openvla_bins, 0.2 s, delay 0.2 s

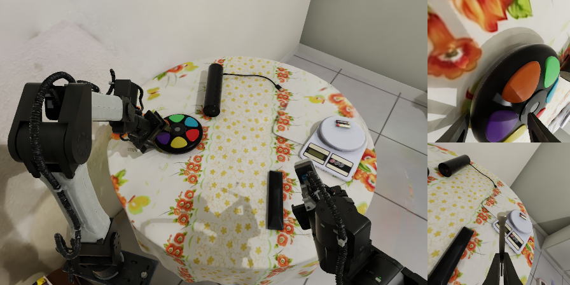R 214 84 601, 9 -56 82, 87 -36 -34, 5. L -163 -16 880, 42 25 87, 66 -74 -11, 68. Camera 712, 0 -62 -78

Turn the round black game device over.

128 128 128 128 128 128 0 128 128 128 128 128 128 187
